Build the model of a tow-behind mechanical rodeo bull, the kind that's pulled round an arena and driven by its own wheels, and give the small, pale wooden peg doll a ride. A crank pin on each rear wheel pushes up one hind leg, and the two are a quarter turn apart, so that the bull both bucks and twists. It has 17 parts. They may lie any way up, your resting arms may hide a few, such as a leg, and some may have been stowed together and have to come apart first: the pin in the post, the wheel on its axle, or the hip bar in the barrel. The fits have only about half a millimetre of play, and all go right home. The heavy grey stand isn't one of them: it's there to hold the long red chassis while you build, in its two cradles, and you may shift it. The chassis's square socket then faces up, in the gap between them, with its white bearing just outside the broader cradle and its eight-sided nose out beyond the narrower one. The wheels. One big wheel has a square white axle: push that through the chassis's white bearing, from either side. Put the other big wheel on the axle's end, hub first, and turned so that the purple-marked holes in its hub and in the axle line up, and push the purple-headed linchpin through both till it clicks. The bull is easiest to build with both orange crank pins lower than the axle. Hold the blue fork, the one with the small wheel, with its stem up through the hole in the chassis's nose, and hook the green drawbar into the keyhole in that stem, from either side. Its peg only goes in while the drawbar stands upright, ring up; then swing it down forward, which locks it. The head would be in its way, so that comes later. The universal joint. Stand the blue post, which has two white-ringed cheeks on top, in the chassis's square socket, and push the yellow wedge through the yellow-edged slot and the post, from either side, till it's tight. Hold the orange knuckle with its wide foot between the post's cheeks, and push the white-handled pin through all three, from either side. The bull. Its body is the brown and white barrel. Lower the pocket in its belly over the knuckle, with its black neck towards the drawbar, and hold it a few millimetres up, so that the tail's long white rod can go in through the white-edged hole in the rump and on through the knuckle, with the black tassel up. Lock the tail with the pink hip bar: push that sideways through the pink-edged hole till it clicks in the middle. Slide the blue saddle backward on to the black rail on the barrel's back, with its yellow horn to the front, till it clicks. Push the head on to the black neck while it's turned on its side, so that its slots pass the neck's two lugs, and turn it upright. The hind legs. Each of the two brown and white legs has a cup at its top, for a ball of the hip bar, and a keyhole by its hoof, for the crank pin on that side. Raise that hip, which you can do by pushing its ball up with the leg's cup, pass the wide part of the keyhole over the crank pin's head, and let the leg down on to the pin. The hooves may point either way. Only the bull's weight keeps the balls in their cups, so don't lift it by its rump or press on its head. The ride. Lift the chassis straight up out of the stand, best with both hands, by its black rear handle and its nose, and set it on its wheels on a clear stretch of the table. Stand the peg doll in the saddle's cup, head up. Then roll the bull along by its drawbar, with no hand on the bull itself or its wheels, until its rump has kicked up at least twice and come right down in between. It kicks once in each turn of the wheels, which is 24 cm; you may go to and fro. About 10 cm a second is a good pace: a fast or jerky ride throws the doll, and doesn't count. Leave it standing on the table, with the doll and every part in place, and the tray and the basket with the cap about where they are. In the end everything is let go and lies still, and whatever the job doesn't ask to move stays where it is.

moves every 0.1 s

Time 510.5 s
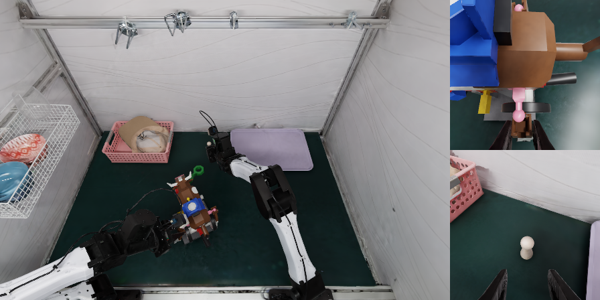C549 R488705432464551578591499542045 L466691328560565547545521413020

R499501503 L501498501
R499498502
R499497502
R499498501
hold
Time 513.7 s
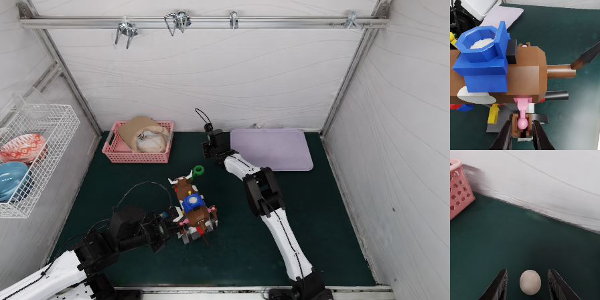C549 R482711443465550579591500541045 L467681329570554547547515413020

R502502500
R502501500
R502500501
R502500501
R502500501
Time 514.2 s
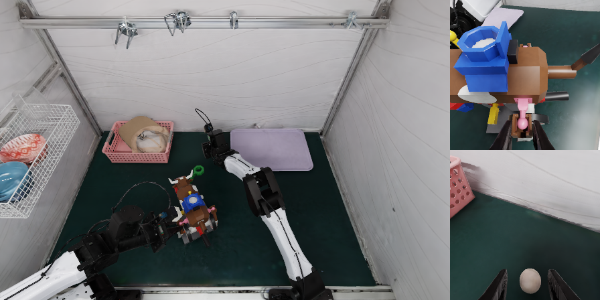C549 R483712443465551578591500541045 L466681329571552547547515413020

R502500501
hold
hold
hold
hold
hold
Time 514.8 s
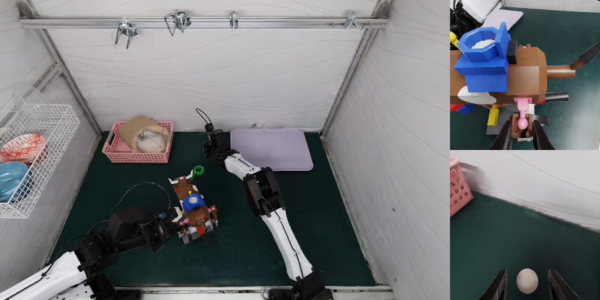C549 R483712443465551579591500541045 L467681329571552547547515413020

R500500500501500500460
R500500500501500500460 L500500500
R500500500501500500476 L501500500500500499490
R499500500501500500482 L501499500
R500500500501500500482 L501499500501500498490
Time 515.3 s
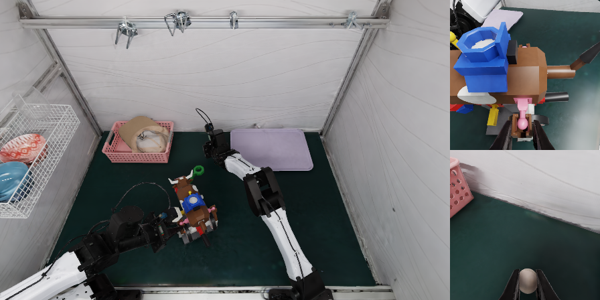C549 R483711443465551579591500541019 L467681329572551547547515413020

R500500499500500500482
L501499500501500497490
R500502499 L501499500501500497490
L501499500501500497490
L500498500
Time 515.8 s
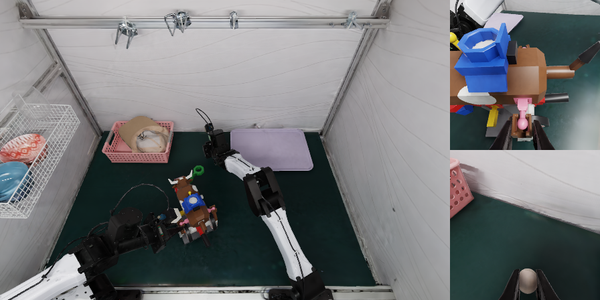C549 R483712443465550579591500541019 L467681329573549548547516413020

L501498501
L501498501
L501498501
L501498501
L501498501
L501498500
L501498500
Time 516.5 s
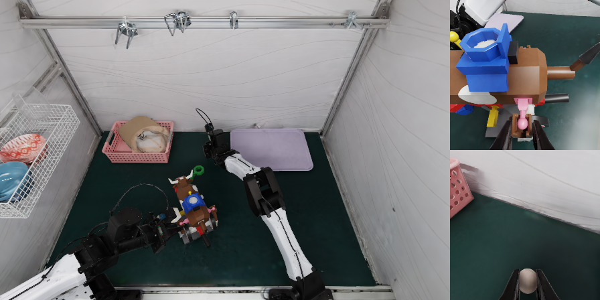C549 R483712443465550579591500541019 L467681329573549548547515413020

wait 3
L501498500
L501497500
L501497500
L501496500
L501496501
L500496501
L501495501
L501495500
L501495500501500499490
L500495501502500498490
L500495501502500498490
L500496501502500497490
L501497500502501497490
hold
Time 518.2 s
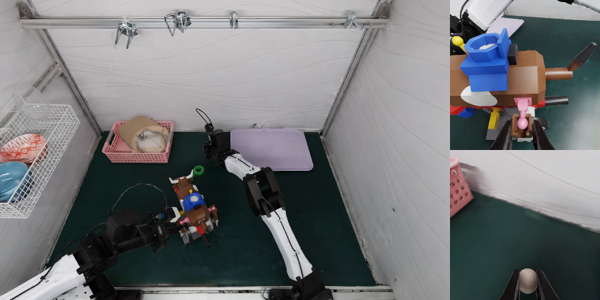C549 R483712443465551579591500541019 L467680329574547549547515413020

hold
hold
hold
hold
L499502499
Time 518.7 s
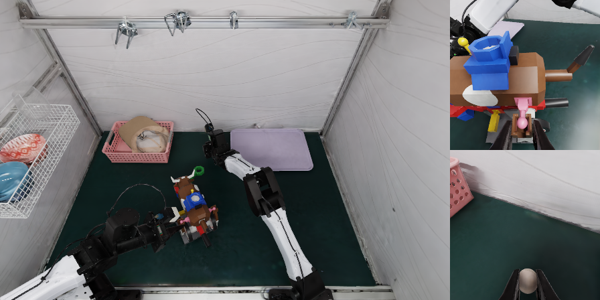C549 R483712443465551579591500541019 L467679329575544549547515413020

L499503499
L499504499
L499504499
L499504499
L499504499
L498505499500500499490
L498505499501500498490
L498505499501501497490
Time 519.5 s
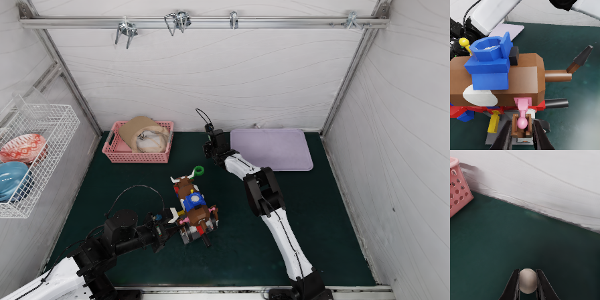C549 R483712443465551579591500541019 L467679329577542549547515413020

L498505499501501497490
L498504500501501497490
L499504499
L499503500501500498490
L499503500
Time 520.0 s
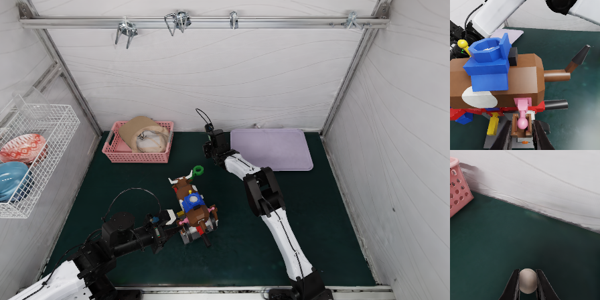C549 R483712443465551579591500541019 L467680329579537549547515413020

L499503500
L499503500
L499505500
L499505500
L499505500
L499504500
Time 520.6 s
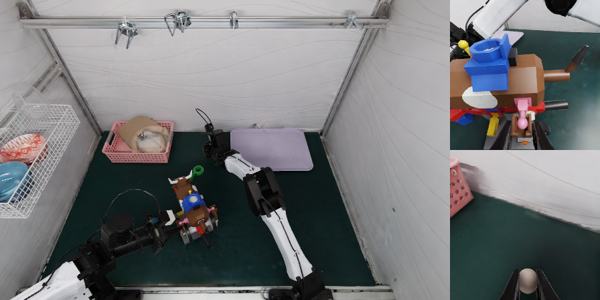C549 R483712443465551579591500541019 L467680329579536549547515413020

L499503500
L499502500
L499502500
L499502500
L499502500
L499502500
L499502500
L499502500
L499502500
hold
L500502500500500499490
L500502500
L500502500
L500502501501501498490
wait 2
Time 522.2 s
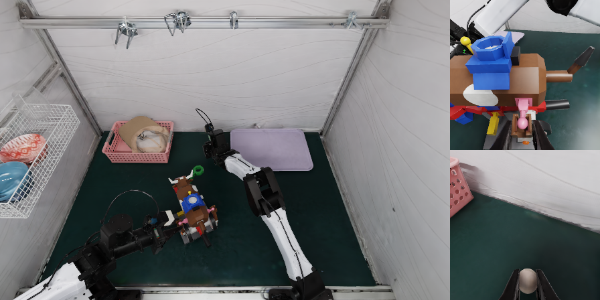C549 R483712443465551579591500541019 L466681329580535550548515413020

L501500499
hold
L501500500
L501500500
hold
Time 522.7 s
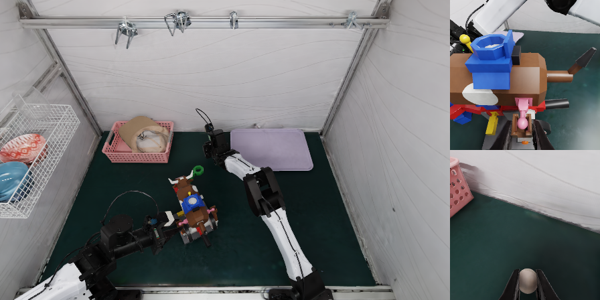C549 R483712443465551579591500541019 L466682329580534549547515413020

hold
L501498500
L501498500
L501498500
L501498500
L501498500
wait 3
R499485494498500498490
R499471487495501497490 L501498501502500499490
R488448475497500498490 L501499501
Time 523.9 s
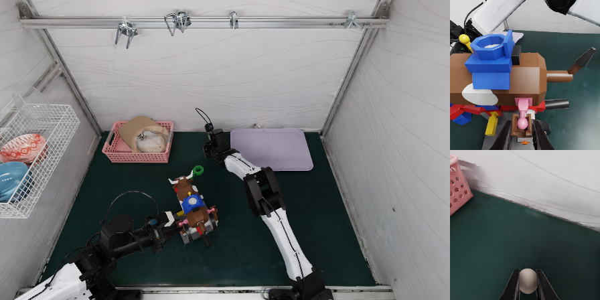C549 R483712442466554577591500541019 L466682329580534549547515413020

R477425465501500500490 L501500501
R468411457505498502490 L501501501
R466406454508497503490 L500501501500500500490
R474414454507498503490 L500501501500500500515
R483426456505499502490 L500500500500500500515
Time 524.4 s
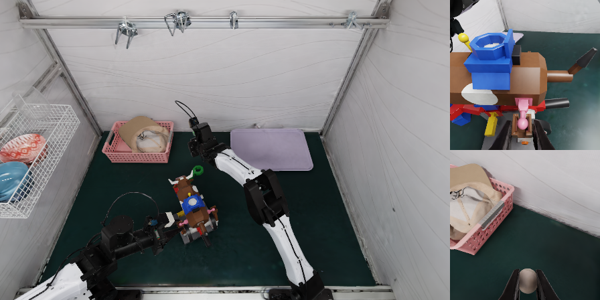C549 R469687425461553575588499547019 L466682329581533549547516413027

R489437453504500502490 L500499501500500500513
R492441450504500501490 L499503500
R495441447504500502490 L493507493496501503500
R493437444505499503490 L488511488494502504500
R497437442506498504490 L484510484494502505500
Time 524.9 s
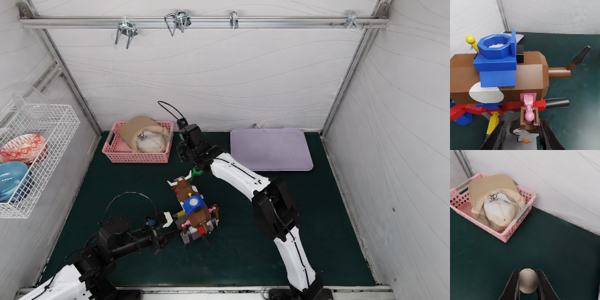C549 R463671405457553574586498551019 L465681328581532549547516413033

R501439441506499504490 L483507482494502504500
R507445440505499504490 L485507484494502504500
R509448439505499504490 L487506486494501504500
R514454438505499504490 L492502492496500503500
R516457437505499504490 L496495497499499500500
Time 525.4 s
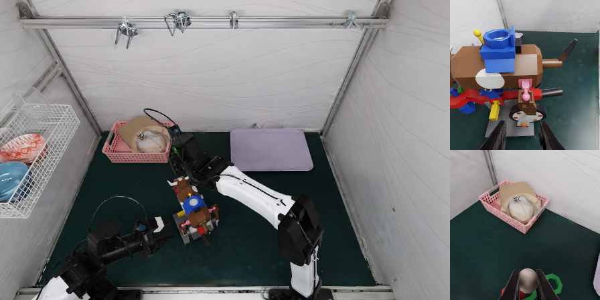C549 R462655379452550572582498557019 L460681325581533549546515413033

R521462437505499504490 L498494500
R524466437505499505490 L498494500
R529473438505499506490 L498494500
R532477439505499506490 L498494500
R534485444505499507490 L498495500
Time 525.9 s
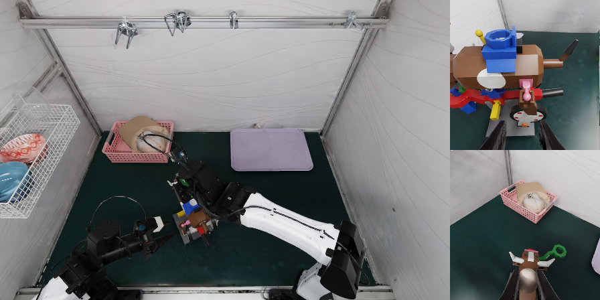C549 R469648352445546570578498563019 L460681325580533549547515413033

R535490448505499508490 L499494500
R525497466505499507490 L499496499
R513497483505499507490 L499498499
R503497498504501507490 L499502499
R500500502504501505490 L500502499
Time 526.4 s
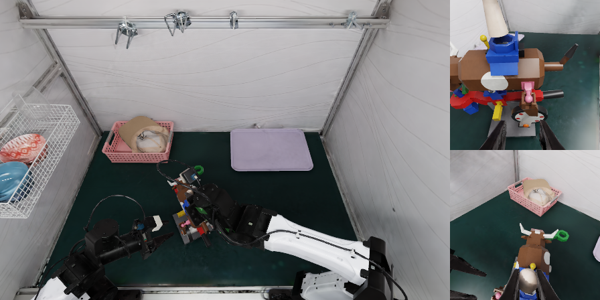C549 R475651340442544568575498566019 L459679325580533550547515413033

R502497502503501504490
R503495501503501504490
R503493501503501504490
R503493501503501504490
R503492501503501504490
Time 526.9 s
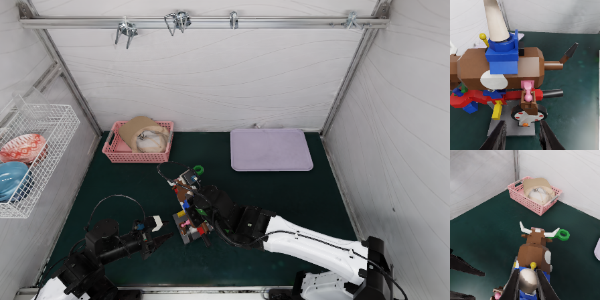C549 R475652341441544568575498566019 L459679325580533550547515413033

R503492501503501504490
R503492501503501504490
R503492501502501503490
R503490501502501503490
R502491501502501503490
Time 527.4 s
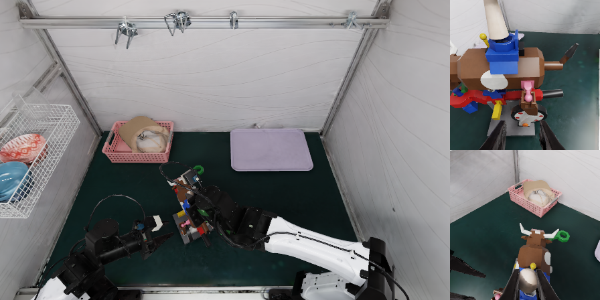C549 R475651341441542569575499566019 L459679325580533550548515413033

R502495500
hold
R501502500
R500503500
R500503500
R500503500
R500503500
R500502500
R500502500
R500502500
R499502499
R502502500504501498490
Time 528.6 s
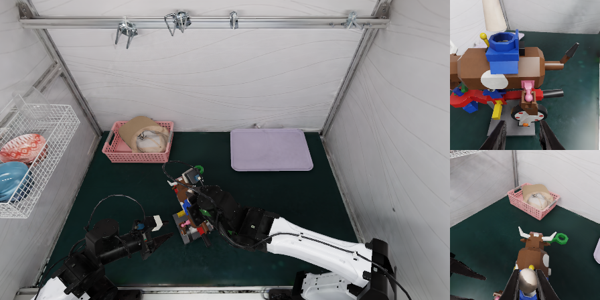C549 R476650341441540570576499565019 L459680325580533550548515413033

R506502502508503496490
R504504500506502497490
R501500498503500500490
R500496498
R500497498
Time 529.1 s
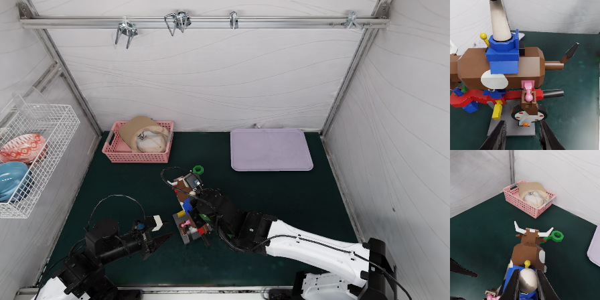C549 R477653341443540572577494564019 L459680325580533550548515413033

R500497498
R500497498
R500497498
R500497498
R500497498
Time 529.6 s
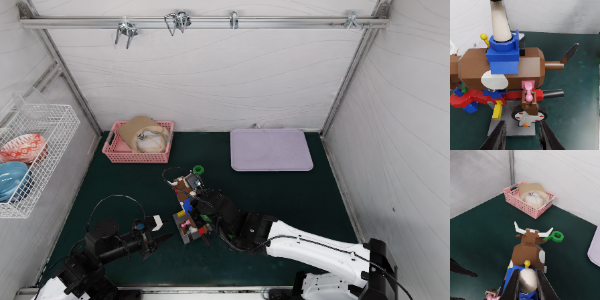C549 R477653341443539572577494564019 L459679325580533550548515413033

R500497498
R499497498
R499497499
R499498500
R499498500
R499498500
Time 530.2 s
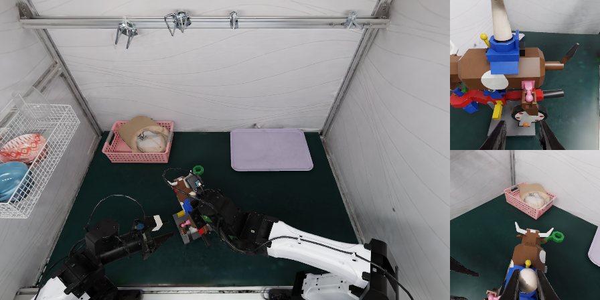C549 R477653340443539572577494564019 L459679325580533550548515413033

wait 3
R498499501
R498501500
R497503500
R498505502
R499508503
R501511503
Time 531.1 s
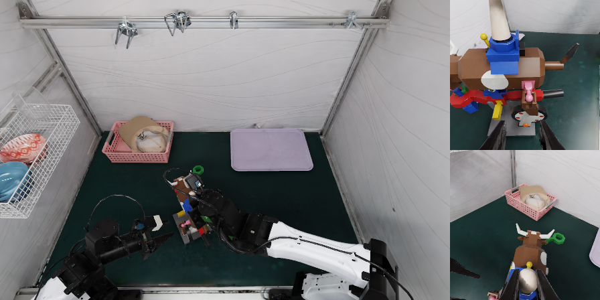C549 R477653340442538572577495564019 L459679325580533550548515413033

R501512503499501498490
R500509502
R500506501
R500506502
R501506503
R501506503
R501506503
R500505502
R500505501
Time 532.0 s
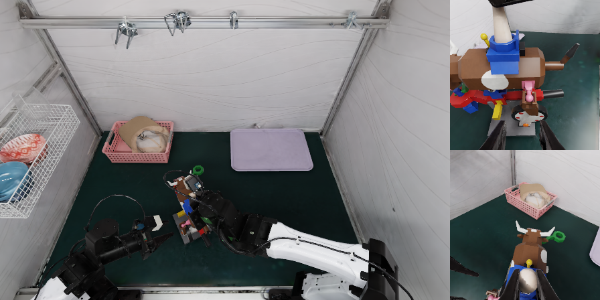C549 R477655340442538572576495564019 L459679325580533550548515413033

R500504501
R500504501
R500503501
R500502501
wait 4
R500500501500500500518
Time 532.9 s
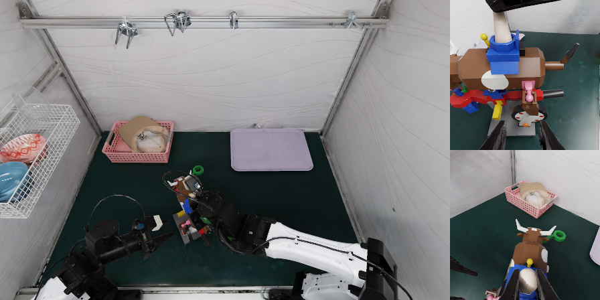C549 R477655340442539572576494564020 L459679325580533550548515413033

R500500501500500500518
R501500501500500500515
hold
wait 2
R499500500500499501506
R499500500500499501506
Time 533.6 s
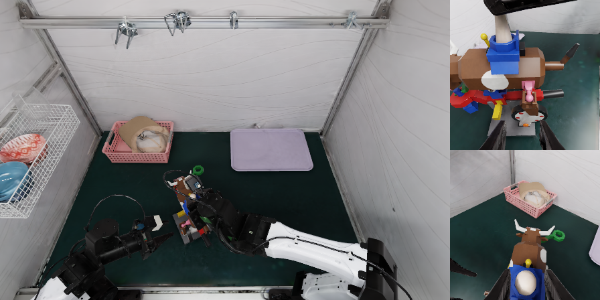C549 R477655341443539572577494564038 L459679325580533550548515413033

L497495509500511504525
R499500498 L494489519499522508525
R516497484498501497500 L480488542495522511512
R534494469497504494500 L475490549492523511500
R553496454494507501500 L471497546488519514500
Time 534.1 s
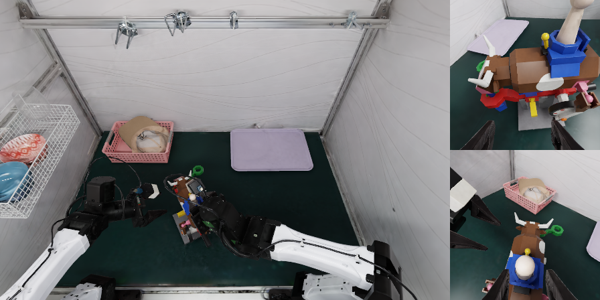C549 R481655336444541571577494564041 L450675348577548541539514409058

R564502446491511509500 L470503541485516518500
R565523452488513515500 L474501533483515518500
R558537458485515517500 L475502531480514518500
R534553469481513522500 L493512535476510523500
R513558477478511528500 L513521538473508527500
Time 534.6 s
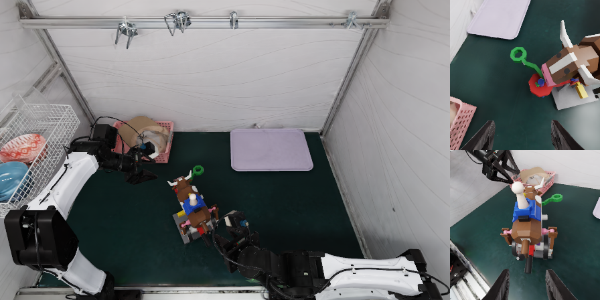C549 R499666314439540568579521558041 L442670377567570525524511404058

R502563485477510528500 L535526528473508526500
R496559487478509528500 L545528516474508524500
R471534500482501532500 L546537501475505522500
R448514512486495536500 L548544494477504521500
R453509521492497522500 L541543495485502513500
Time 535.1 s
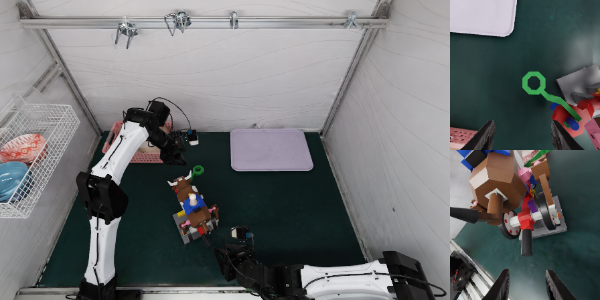C549 R496694316436542564576550542041 L467678393549587507509503400058

R466511518497498507500 L534537500493501504500
R482500510501499502500 L512526492493499501500
R492496507502501499500 L498515491493499500500
R495491503 L494507489493499501500
R495490503 L494502488494499500500
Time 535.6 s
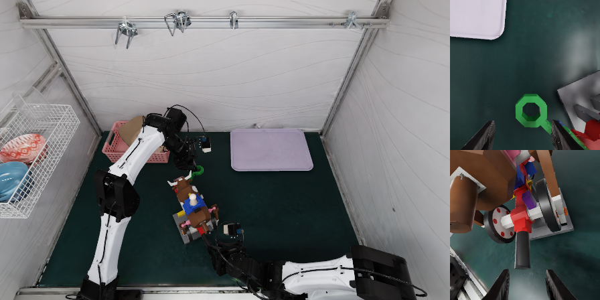C549 R492700319437545563576551541041 L474687392547588503507500400058

R496491503 L495502488494499500500
R496492503 L495502488494499500500
R496492503 L495499488494500500500
R496492503 L495498488494500500500
R497494502 L495498488495500500500
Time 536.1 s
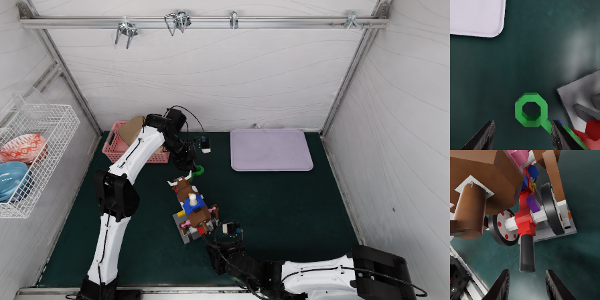C549 R491698319436544563575551541041 L473688392546589502508499400058

R500497502 L497498490496500500500
L500497492
L501496496
L501497498
L501497500
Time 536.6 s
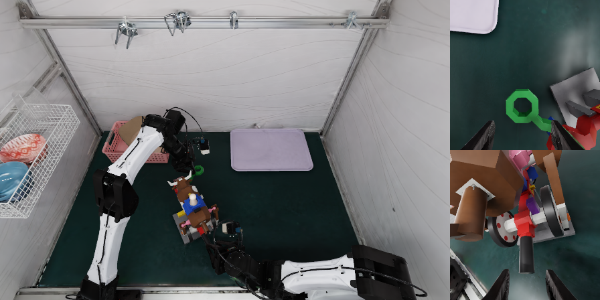C549 R491698320437544564576550541041 L472688390546589499508494400058

L501497501
L501498501
L501498502
L501498502
L501499502
L501499501
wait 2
R492498503500498503500 L504504508506498501500
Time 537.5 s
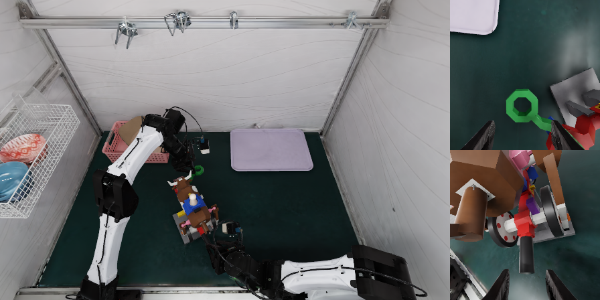C549 R491698320437544564576550541041 L472687390546589499508495400058

R485496507501497506500 L508507516511497502500
R482500509501497505500 L508513511508497502500
R481503508500496504500 L509517505504499502500
R482502507500497504500 L507520502
R483501506500497504500 L505520502
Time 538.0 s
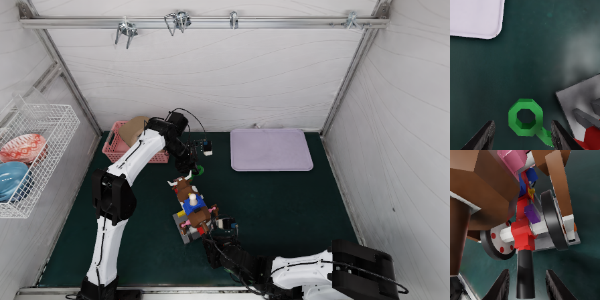C549 R487700325437543565576550541041 L475690391547588504509500400058

R486501504500497503500 L504518503
R488502504500497502500 L503517502500499503500
R491503502 L502515501
R492504501499498501500 L501514501
R494504499 L500515500499500503500
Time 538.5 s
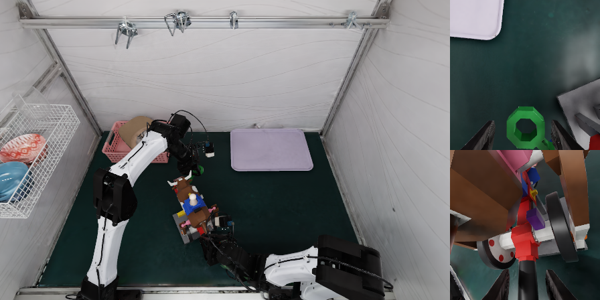C549 R485701327437542565576551541041 L477692391547588504509500400058

R495503500 L499514499499500503500
R497503499499498500500 L498513499499500503500
R498504498 L498513499498500503500
R498504497499498499460 L498512499499500503460
R498504497499498499460 L498512499499500503460
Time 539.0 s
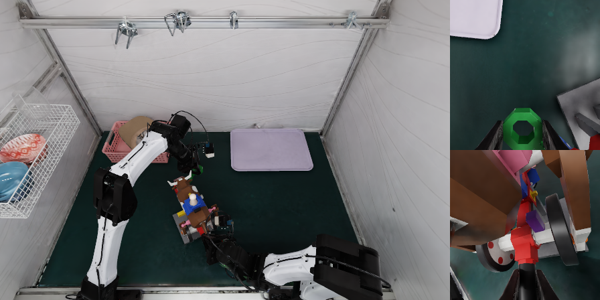C549 R484702327437542565576551540019 L476692391547588504509500400039

R498504497499498499482 L498512499499500503461
R498504497499498500482 L499511499499500503462
R498504497499498500482 L499511499499500503462
R498504497 L499511499499500503490
R498504497 L499511499
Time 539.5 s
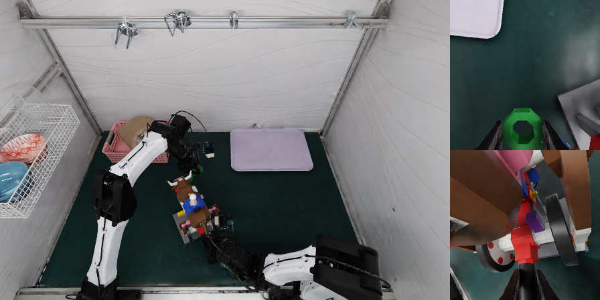C549 R484702327437542565576551540019 L476692391546588505510500400039

R498503498 L499511499
R498503498 L499511499
R499503498 L499511499
R499503498 L499511499
R499503498 L499511499
R499503498 L499511499
R499503498 L499511499
R499504498 L499511499
R499503498 L499511499
R499503498 L499511499
R499503498 L499511499
R499503498 L499511499498501502514
R499503498 L499511499498501502512
R499503498 L499511499498501502511
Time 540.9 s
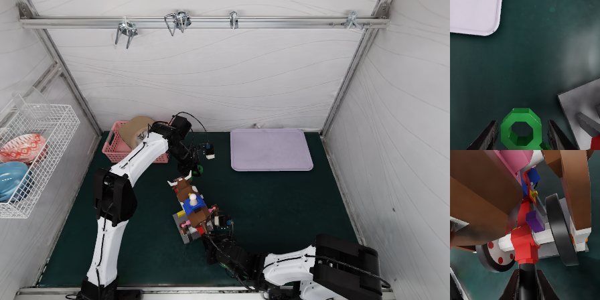C549 R484702327437542565576551541019 L476694390544590504510500400050

R499503498 L500506500
R499503498
R499503498 L500498501
R499503498 L500498501
R499503498 L500498501
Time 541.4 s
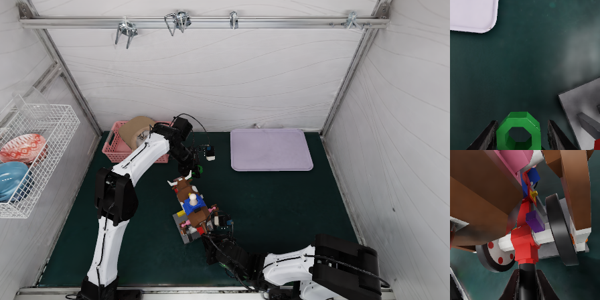C549 R484702327437542565576551540019 L476696390544590503509499400050

R499503498 L501498501
R499503497 L502497500
R499503497 L501497500
R500503497 L501497500
R500503498 L501497500
R500503497 L501497500
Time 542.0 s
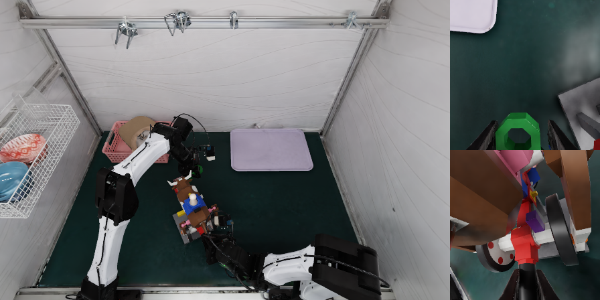C549 R484702327437542565576551540019 L476696390544590503509499400050

R500503497 L501498500
R500503497 L501498500
R500503498 L501498500
R500503498 L501498501
R500503498 L500498501
R500503497 L500498501
R500503497
R500503497
R500503497 L500498500500500500460
